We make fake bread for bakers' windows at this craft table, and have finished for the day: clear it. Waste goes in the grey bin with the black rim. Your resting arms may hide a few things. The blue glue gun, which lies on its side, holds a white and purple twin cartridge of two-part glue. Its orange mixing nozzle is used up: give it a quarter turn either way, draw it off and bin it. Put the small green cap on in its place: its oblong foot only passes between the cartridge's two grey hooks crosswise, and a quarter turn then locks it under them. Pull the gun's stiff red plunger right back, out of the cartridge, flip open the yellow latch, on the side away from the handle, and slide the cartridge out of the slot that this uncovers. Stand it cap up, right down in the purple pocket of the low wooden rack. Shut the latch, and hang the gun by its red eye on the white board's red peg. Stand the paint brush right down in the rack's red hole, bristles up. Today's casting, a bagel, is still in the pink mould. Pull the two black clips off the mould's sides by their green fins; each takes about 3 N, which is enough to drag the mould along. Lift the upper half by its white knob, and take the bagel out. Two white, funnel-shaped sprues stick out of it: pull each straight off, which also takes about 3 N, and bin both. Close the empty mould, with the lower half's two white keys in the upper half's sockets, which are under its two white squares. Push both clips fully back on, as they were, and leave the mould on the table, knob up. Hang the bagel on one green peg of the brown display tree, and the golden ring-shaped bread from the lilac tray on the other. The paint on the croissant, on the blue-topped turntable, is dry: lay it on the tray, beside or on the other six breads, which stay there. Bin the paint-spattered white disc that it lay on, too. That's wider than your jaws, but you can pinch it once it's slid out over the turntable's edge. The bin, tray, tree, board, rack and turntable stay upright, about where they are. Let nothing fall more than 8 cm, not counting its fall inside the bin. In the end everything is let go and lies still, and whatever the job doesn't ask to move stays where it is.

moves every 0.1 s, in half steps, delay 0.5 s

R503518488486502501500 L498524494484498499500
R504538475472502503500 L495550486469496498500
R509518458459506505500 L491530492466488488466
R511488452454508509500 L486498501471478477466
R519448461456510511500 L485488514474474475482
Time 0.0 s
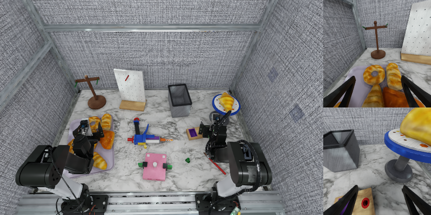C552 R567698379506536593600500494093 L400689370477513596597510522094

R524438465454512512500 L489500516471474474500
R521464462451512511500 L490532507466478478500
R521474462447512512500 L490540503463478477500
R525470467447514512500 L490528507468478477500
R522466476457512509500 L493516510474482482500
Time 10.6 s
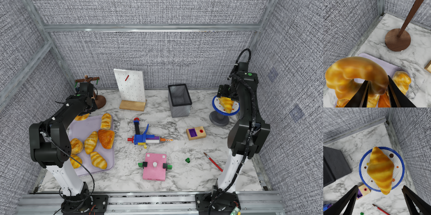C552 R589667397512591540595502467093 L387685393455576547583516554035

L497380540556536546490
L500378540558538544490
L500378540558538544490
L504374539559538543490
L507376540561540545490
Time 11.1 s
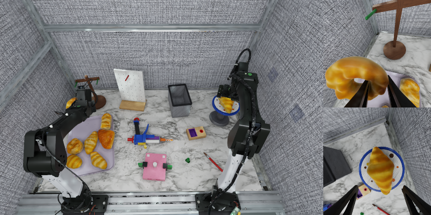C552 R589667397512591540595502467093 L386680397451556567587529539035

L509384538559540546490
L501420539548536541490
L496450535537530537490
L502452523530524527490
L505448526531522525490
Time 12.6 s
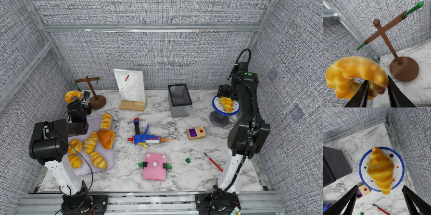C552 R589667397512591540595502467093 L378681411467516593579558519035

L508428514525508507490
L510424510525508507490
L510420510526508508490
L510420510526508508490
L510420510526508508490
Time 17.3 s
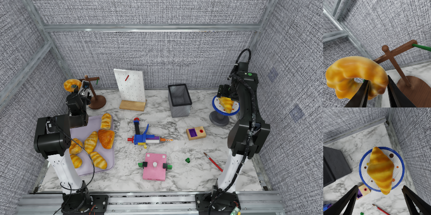C552 R589667397512591540594502467093 L377670423471500596578558524035

L498528517
L498528517
L498524517
L500524510
L499524506
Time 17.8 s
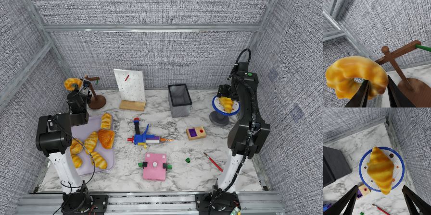C552 R589667397512591540594502467093 L377671426471500596578558524035

L501524504
L501524504
L501524504
L500520503
L500512503
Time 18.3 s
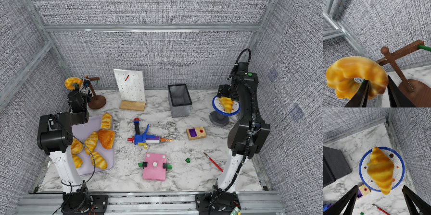C552 R589667397512591540594502467093 L377671427471500596578558524035

hold
hold
hold
hold
hold
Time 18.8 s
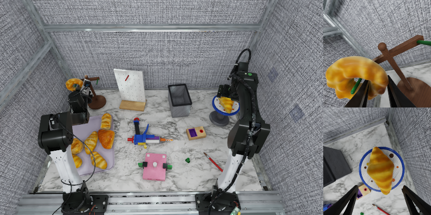C552 R589667397512591540594502467093 L377674428471503596578558523035

R504512509
R508524517
R511542524
R512556526
R512568523494502502500
R512570523491502502500
R513564520492502503500
R512560516494502502500
R512556513494502502500
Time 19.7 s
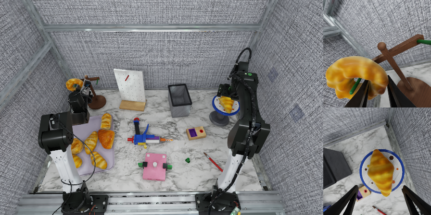C552 R589667399512589543595502467093 L377674428471502596578558523035

R510550510494502502500
R511550512493502500500
R510554510491502502500
R512558509490502503500
R509554506490502503500
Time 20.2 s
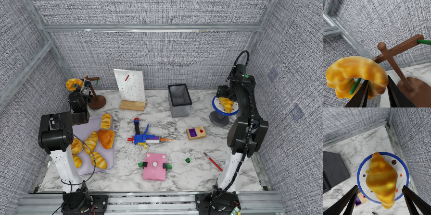C552 R590672402512590543594502467093 L377674428471502596578558523035

R510546503491502502500
R508540501491502502500
R508538501492502503500
R507538500491502502500
R507538500491502502500
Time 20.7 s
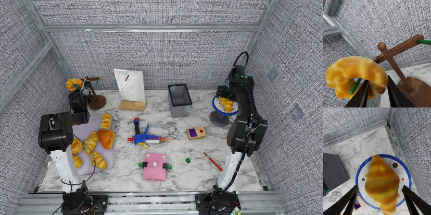C552 R591675404513590543594502467093 L377674428471502596578558523035

R504536499494502502460
R503526498496502501460
R502512499498502501460
R499510496496500501460
R500510493496500501460
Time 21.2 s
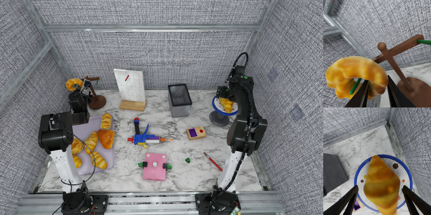C552 R591677404512590542594502467093 L377674428471502596578558523035

R500508493496500501460
R500508493
R498508494
R498508494
R498508494
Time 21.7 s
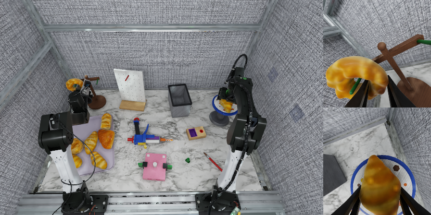C552 R592679405513590541594502467072 L377674428471502596578558523035

R498508494
R498508494
R499506496
R499506496
R499498496 L500504503
R498490494 L500506507
R496484481490500503490 L500508513
R493480468484500505490 L500510513
R484454482494500502490 L498508511
R477432499509498498490 L498506511
R478426514516496498490 L499502508
R457434509519494496490 L499498506
R433442500519488496490
R410452487518486497490
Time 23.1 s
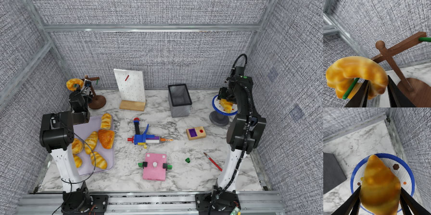C552 R591678403512592536594501466072 L376676430471503596578558522035

R424444489520488497490
R423448487520488500490
R424454489521488502490
R414458484521486502490
R427458492520486503490
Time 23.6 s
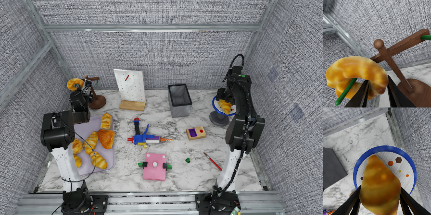C552 R585678399512593534595499469072 L376677431471503596578558522035

R422462493518486504490 L500498500503500500514
R421464491518486504490 L500498500503500500511
R411462484521486505490 L500500500501500502510
R426456490521488505490
R429448498526490505490
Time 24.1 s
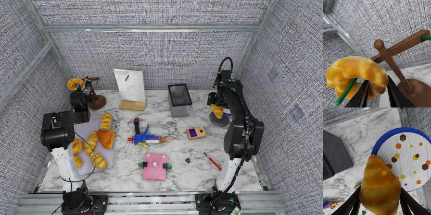C552 R571678392510593534597499476072 L376677431471503596578558522035

R428440504531492505490
R418446496529490506490
R431442504528490504490
R432444506529492506490 L505502486
R431448504529492506490 L508500474
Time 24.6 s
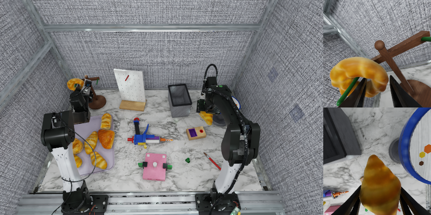C552 R558683386506595530599499484072 L376676431471501596578558523046

R419452495529490506490 L511500462500500500500
R431446504529492506490 L511498464
R431446504528492507490 L513482460
R428448504529494509490 L517474455
R416454495528492507490 L521468445
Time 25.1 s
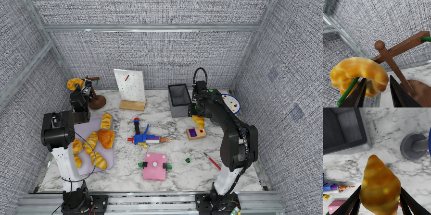C552 R546686380504595531600499490072 L376677431471501596578558523046

R428450501527492510490 L518460457507500500500
R430450502527492510490 L513472453502496496540
R427452502527492513490 L506486448497492490540
R416454495526492511490 L507504435491488484529
R426452500525492514490 L505502449492490486508
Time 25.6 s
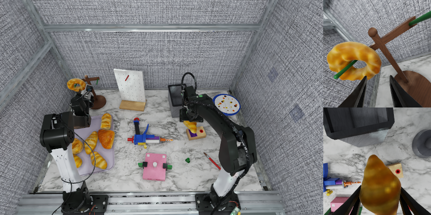C552 R532688374502595531600498498072 L378682424471505595578559521046

R424452502525492514490 L508506444487490482500
R423460500524492512490 L512510432482488479500
R411464494524490512490 L517518415477488475500
R422464498521492512490 L513512433483490480500
R424470499520492513490 L513518433480488480500
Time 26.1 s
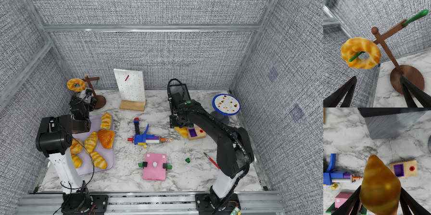C552 R519690368499595532600498507072 L379682416468508594579557522092

R422476498517492512490 L512532426476488478500
R408484493516490511490 L518538410471486474500
R419480498516492511490 L511528427477488479500
R416476500517492512490 L511528427477486479500
R412468503519492516490 L512536419475486479500
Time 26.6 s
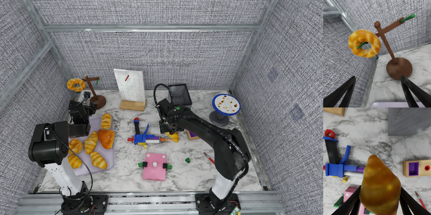C552 R507691363496594534599499513072 L381682406464519592584550522092

R397468499519490516490 L517544402469486475500
R408464503519490519490 L513534420476488481500
R407464502519490519490 L511534417476486481500
R406466500519492519490 L513544410472486479500
R392470498518490517490 L517548392468484477500
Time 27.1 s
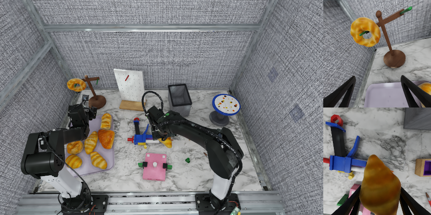C552 R497696357496595532598497520072 L384684395462533587588543522092

R403466500516492518490 L513540413474486482500
R404466499516492518490 L513540410473486480500
R404466499514492519490 L512548402469484478500
R391468494516490518490 L517550385465484476500
R406468495514492519490 L513542406471486481500
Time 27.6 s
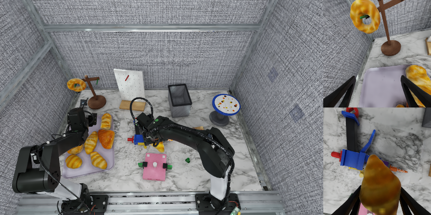C552 R484700351494594532596497528072 L387686382462546580591535523092

R407470492514492519490 L515546402469486481500
R404468491514492519490 L515552396465484479500
R387472489514490519490 L519550381464484475500
R403468490513490520490 L515542402470486480500
R410476490511490519490 L518544397467486479500
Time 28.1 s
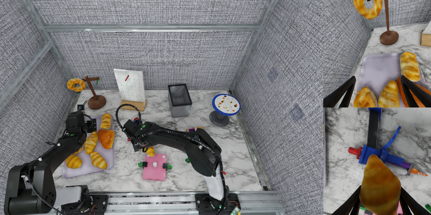C552 R471704346491594532594497535072 L390686370464557574593526526092

R412482493511492519490 L522550389465488476500
R405484496511492522490 L525546382464488475500
R416500495510494520490 L524538378467486472500
R436506498510496520490 L524540375464486472500
R448498507510498520490 L522538392468488477500
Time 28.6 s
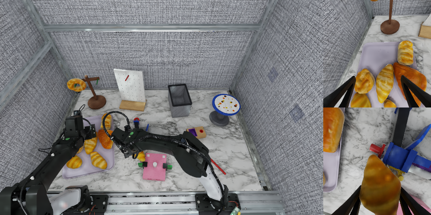C552 R461708342489594532592497540072 L392687359465567566594519530092

R454498509510500520490 L517534398471488477500
R458500507510498517490 L515530406473488480500
R459504505509498516490 L513526413477488482500
R464506502508498514490 L510522426479488485500
R467504499504498512490 L507524432480490487500
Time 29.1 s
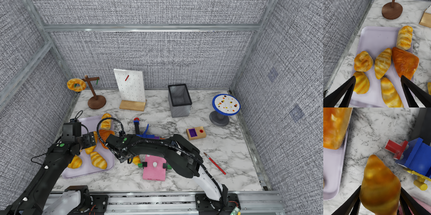C552 R453716339487594532590498543072 L396689343473579555593508535092

R470502497503498510490 L506526438479492488500
R474500495502496509490 L504524442480492490500
R474500495502496509490 L507524445481494491500
R475500493502496509490 L506522448481494491500
R475498493502496509490 L506520448483494490500
